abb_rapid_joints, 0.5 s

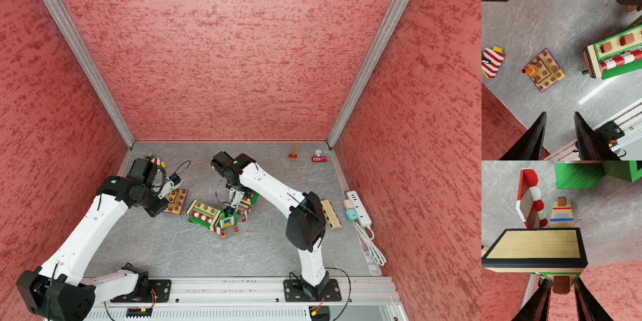R joints 44 114 107 -76 22 -112, 335 -64 156, 35 -19 -92, 42 91 -2, 31. L joints -15 70 70 -70 0 31, 247 240 193, 33 -8 -94, -69 -71 -17, 41. Camera -122 -36 893, 63 -1 -77, -1 -100 1
T_ROB_R: MoveAbsJ [44.3,113.9,107.5,-76.0,22.4,-112.0], vmax, fine, tool0;
T_ROB_R: g_MoveTo 31.0;
T_ROB_L: MoveAbsJ [-14.9,70.1,69.6,-70.0,-0.1,30.9], vmax, fine, tool0;
T_ROB_L: g_MoveTo 41.0;

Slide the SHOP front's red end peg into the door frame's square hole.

T_ROB_R: MoveAbsJ [45.4,114.2,106.7,-74.3,23.7,-110.5], vmax, fine, tool0;
T_ROB_R: g_MoveTo 17.9;
T_ROB_L: MoveAbsJ [-14.8,70.4,69.8,-70.0,0.3,31.1], vmax, fine, tool0;
T_ROB_L: g_MoveTo 39.7;
